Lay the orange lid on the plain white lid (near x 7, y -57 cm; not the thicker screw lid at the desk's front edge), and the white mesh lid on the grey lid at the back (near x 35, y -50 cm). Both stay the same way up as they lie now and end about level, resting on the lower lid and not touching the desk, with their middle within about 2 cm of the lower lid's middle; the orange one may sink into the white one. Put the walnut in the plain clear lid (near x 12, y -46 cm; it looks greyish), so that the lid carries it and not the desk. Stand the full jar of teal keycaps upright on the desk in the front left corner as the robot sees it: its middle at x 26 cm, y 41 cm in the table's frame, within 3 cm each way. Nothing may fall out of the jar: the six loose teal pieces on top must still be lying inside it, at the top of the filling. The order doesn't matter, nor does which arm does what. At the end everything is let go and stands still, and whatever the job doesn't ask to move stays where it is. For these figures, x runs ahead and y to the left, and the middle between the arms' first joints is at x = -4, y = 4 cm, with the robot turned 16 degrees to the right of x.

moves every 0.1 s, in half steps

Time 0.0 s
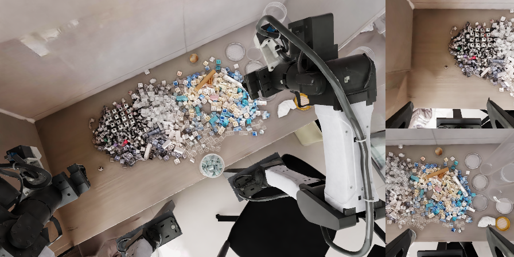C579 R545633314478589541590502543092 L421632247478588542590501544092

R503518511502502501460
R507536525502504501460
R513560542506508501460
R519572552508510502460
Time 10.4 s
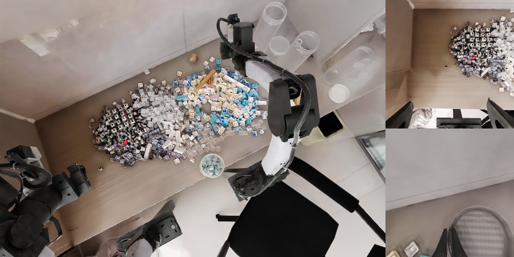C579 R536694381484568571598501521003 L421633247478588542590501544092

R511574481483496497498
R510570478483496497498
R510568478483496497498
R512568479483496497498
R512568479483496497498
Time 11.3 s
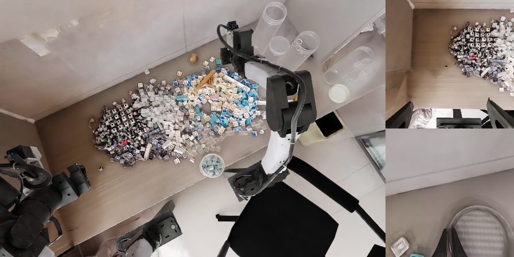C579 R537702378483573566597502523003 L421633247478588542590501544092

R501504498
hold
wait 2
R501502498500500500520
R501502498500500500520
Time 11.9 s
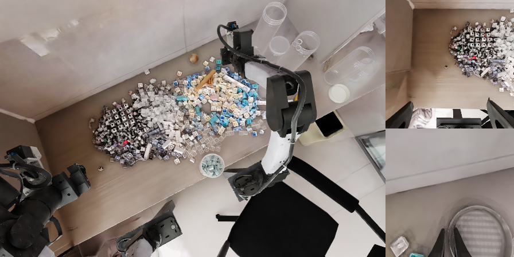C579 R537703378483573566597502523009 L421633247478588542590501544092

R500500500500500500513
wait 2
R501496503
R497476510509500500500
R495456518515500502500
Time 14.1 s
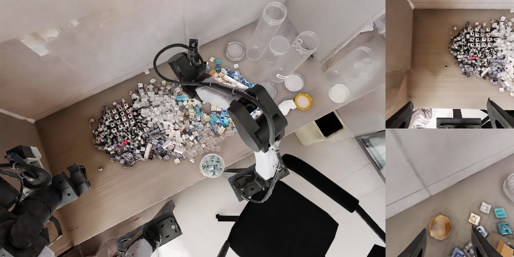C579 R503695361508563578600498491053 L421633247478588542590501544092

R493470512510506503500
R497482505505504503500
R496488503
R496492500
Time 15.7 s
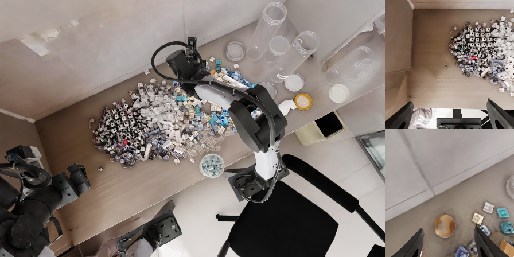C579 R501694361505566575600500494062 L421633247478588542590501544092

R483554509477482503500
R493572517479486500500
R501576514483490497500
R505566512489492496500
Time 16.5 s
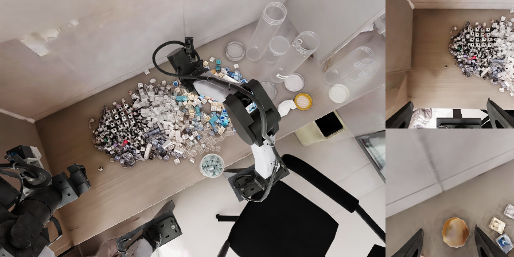C579 R498702363498571570600502500062 L421633247478588542590501544092

R511526504495498497492
R511526504495498497492
R510524503495498497484
R504518500497498498484
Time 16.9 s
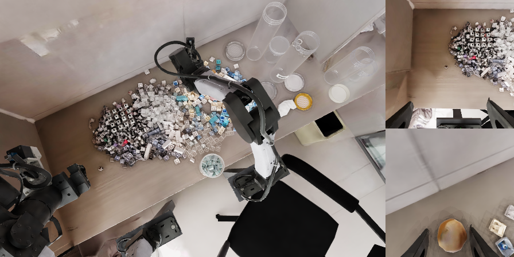C579 R499704363499573569600501501045 L421633247478588542590501544092

R500508500498500499484
R500504500500500500484
R500502500500500500484
R501502498500500500484
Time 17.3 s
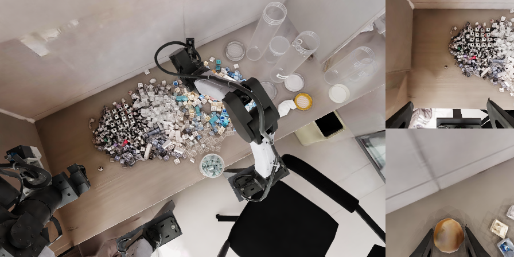C579 R499705364498573568600501501036 L421633247478588542590501544092

R501502498498500499492
R501502498498500499492
R495482504505500503492
R491462511509500508490
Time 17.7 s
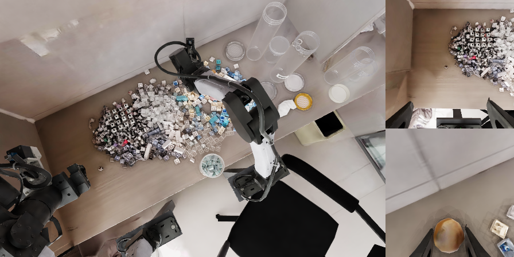C579 R499705364498573568600501501036 L421633247478588542590501544092

R497428510515498511490
R509398505518494513490
R555390483512482507490
R600394460504470500490
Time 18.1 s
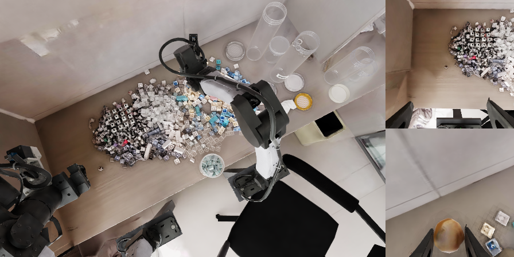C579 R503696363493570571600505506036 L421633247478588542590501544092

R631426443497460494490
R632456432492452491490
R622476422493448492490
R615482418496444495490
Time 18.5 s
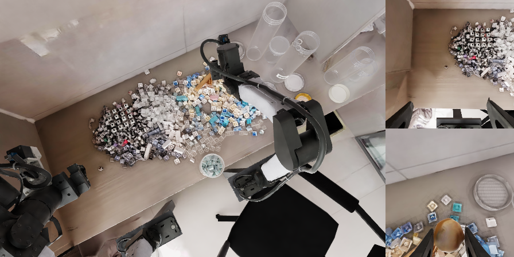C579 R526690356486573567598502519036 L421633247478588542590501544092

R610484410501446498490
R603484407503448502490
R594490402503448502490
R591494404505450503490
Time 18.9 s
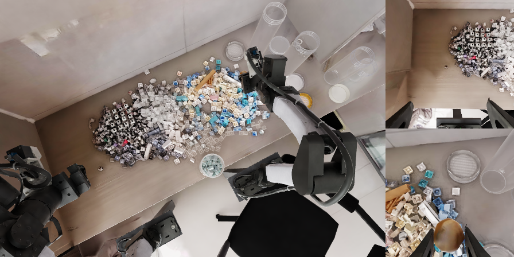C579 R553690342474576560593503536036 L421633247478588542590501544092

R579500416508450502490
R568502428510450503490
R547504446511450504490
R534504460514454503490
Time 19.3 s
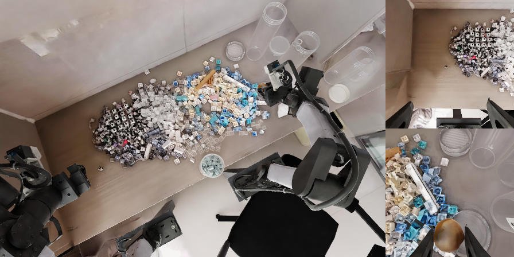C579 R569693331464576554586505550036 L421633247478588542590501544092

R509498480514462503490
R494488494514474503490
R485478506515482502490
R488480505510490503490
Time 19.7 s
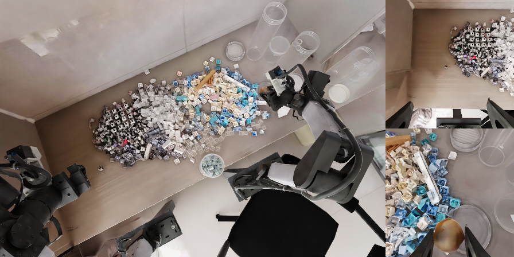C579 R570694328458575551580504560036 L421633247478588542590501544092

R491482504507494504490
R493482505505496503490
R494486503505496503490
R496488503
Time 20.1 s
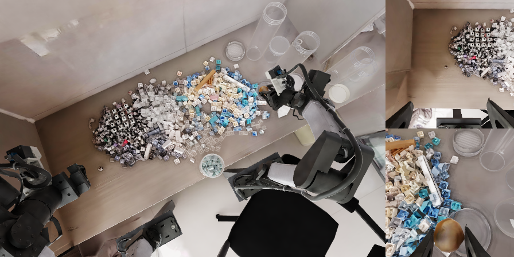C579 R569693329456573552578504562036 L421633247478588542590501544092

R497492501
R500494500
R502494501
R503496499
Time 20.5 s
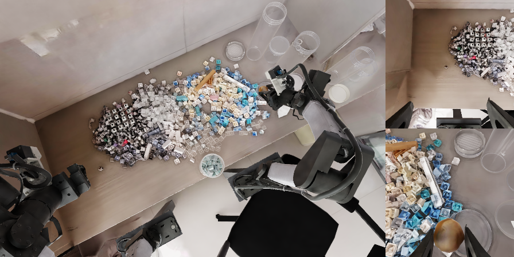C579 R569693329455572552578504562036 L421633247478588542590501544092

R502494501
R502496501
hold
hold
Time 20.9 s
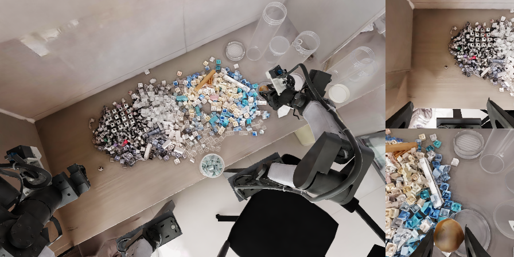C579 R569692329455572553578503562036 L421633247478588542590501544092

hold
R516512509
R529524518
R536538525
R533554523
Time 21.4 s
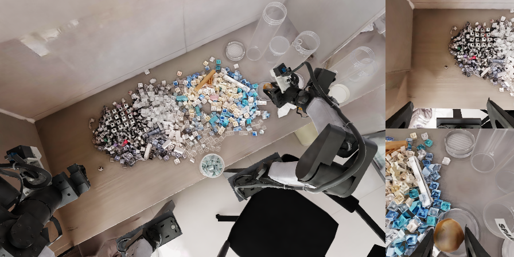C579 R574694332456572554579502561036 L421633247478588542590501544092

R522558514
R511556509
R502548501
R498544495494498503490
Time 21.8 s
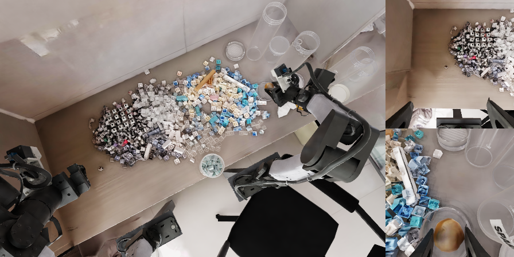C579 R577699335457572555578500562036 L421633247478588542590501544092

R494536490494500503490
R492532489494500503490
R492530486493500505490
R491532483490500506490
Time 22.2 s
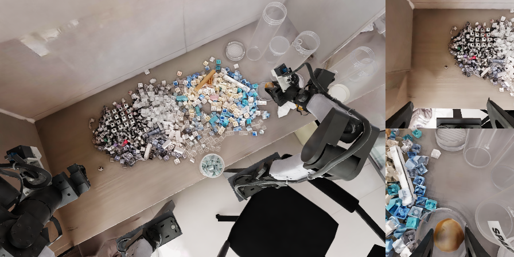C579 R577700336457571556578499562036 L421633247478588542590501544092

R491532483490500506490
R491532483490500506490
R492526486491500504490
R493518487494500503490
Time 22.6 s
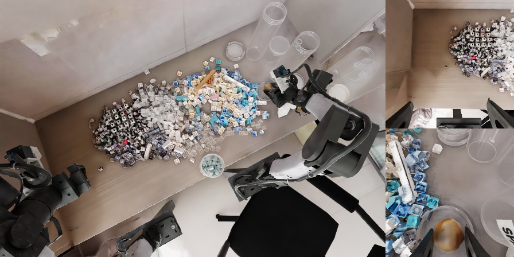C579 R577702335456572553578502562036 L421633247478588542590501544092

R495512493
R497508494
R497504496
hold
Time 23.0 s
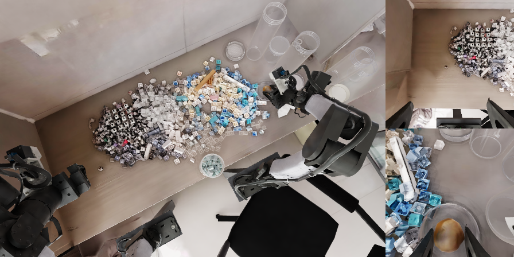C579 R576704334455573552578504562036 L421633247478588542590501544092

hold
hold
R499498502501500498515
R500498500501500498515
R500498500500500500510
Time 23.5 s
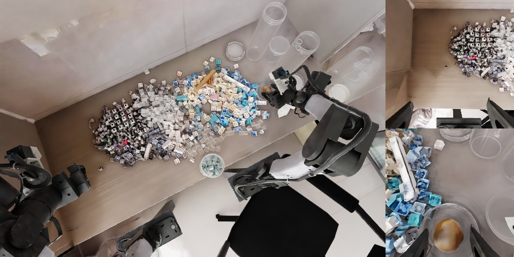C579 R576704334455572552578503562049 L421633247478588542590501544092

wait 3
R500480504506500497500
R502460508513500493500
R505436503517498491500
R510418499522498489500
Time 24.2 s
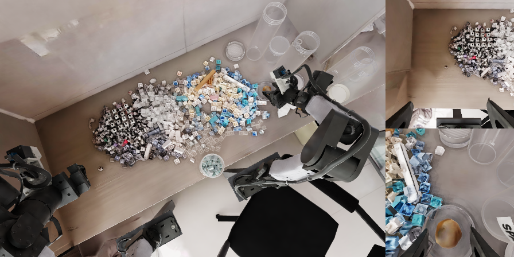C579 R576701334456572554578501562049 L421633247478588542590501544092

R524432470513494493492
R537452443504492497492
R568474433499490497487
R591474444504488493490
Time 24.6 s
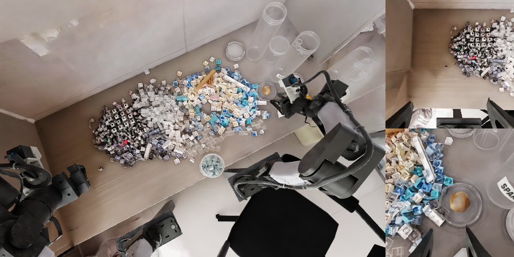C579 R580696322453573549579509561037 L421633247478588542590501544092

R622466475508494486495
R635470496503498483500
R643468516499502481500
R648468523497506477500
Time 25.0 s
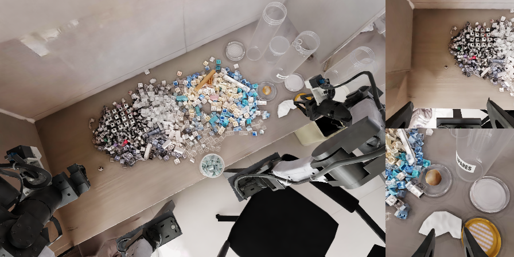C579 R603690319457575549581508558033 L421633247478588542590501544092

R636480524492506477500
R625490522488506480500
R593518522488504484500
R567542524490502485500
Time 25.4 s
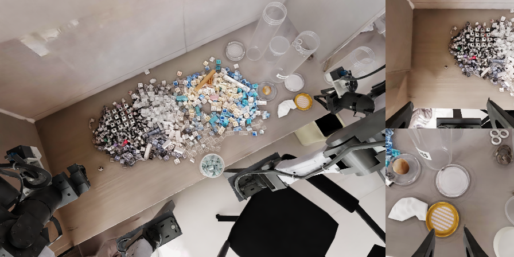C579 R619689323463580548583505555033 L421633247478588542590501544092

R536536513492500491500
R523518508495500493500
R519498506498500492500
R520494509500500491500
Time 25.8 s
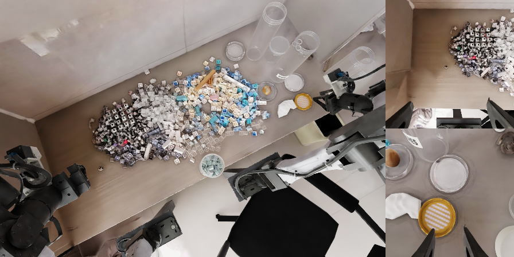C579 R621694323464582545583506555033 L421633247478588542590501544092

R518494508499500493500
R518494508499500493500
R513498505
R506502501
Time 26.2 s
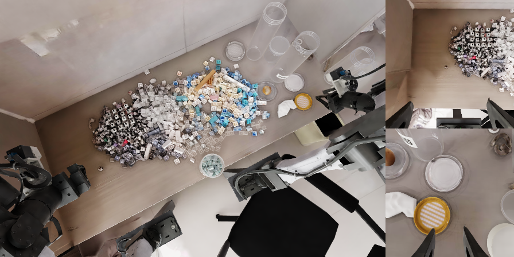C579 R623693324467583545583504555033 L421633247478588542590501544092

R502504501
hold
hold
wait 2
R493524508
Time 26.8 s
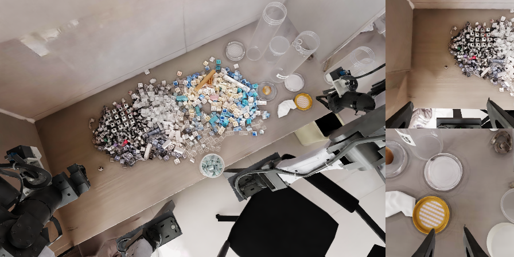C579 R624694324467583545584504555033 L421633247478588542590501544092

R487550515
R476566514
R461576503492502509500
R465562497492502509500
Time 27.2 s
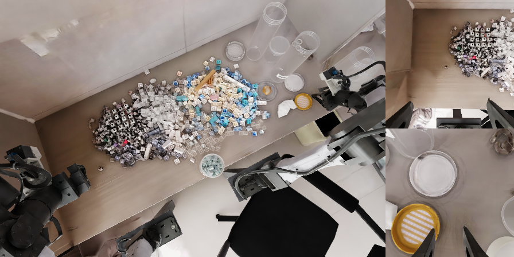C579 R624702329470583547583498556033 L421633247478588542590501544092

R470548492492502509500
R478534490493502508500
R480528486493502508500
R480524486493502508500
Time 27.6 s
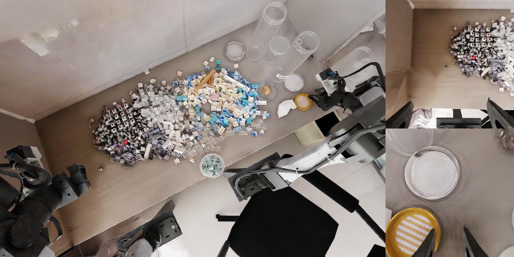C579 R623705330469583547583500555033 L421633247478588542590501544092

R480520486494502506500
R480518486494502506492
R479518484494500506492
R481516485496500507484
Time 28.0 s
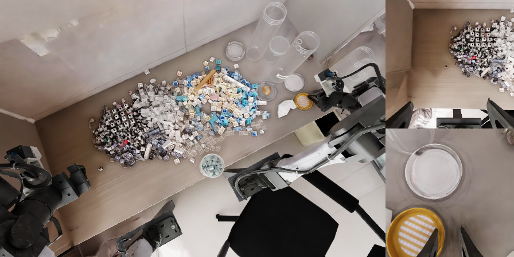C579 R622706329469583546584501555025 L421633247478588542590501544092

R485510489497500505485
R491508492498500503488
R495506493497500501491
R498506492496500500494
